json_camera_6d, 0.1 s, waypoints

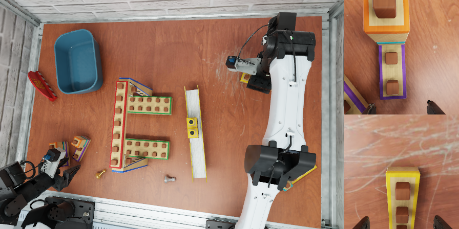R 285 -118 634, 17 10 98, 34 -94 4, 68. L -376 185 715, 39 -34 86, 87 45 -22, 52. Camera 696, -17 -10 -98
{"right": {"position": [0.285, -0.118, 0.634], "rotation": [-0.925, -0.326, 0.195, 0.340, -0.940, 0.038], "gripper": 0.068}, "left": {"position": [-0.376, 0.185, 0.715], "rotation": [0.309, -0.828, -0.467, 0.866, 0.449, -0.222], "gripper": 0.052}}

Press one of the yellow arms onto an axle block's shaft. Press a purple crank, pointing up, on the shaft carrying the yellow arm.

{"right": {"position": [0.286, -0.120, 0.646], "rotation": [-0.925, -0.332, 0.184, 0.343, -0.939, 0.030], "gripper": 0.069}, "left": {"position": [-0.375, 0.170, 0.728], "rotation": [0.301, -0.821, -0.485, 0.882, 0.433, -0.185], "gripper": 0.051}}
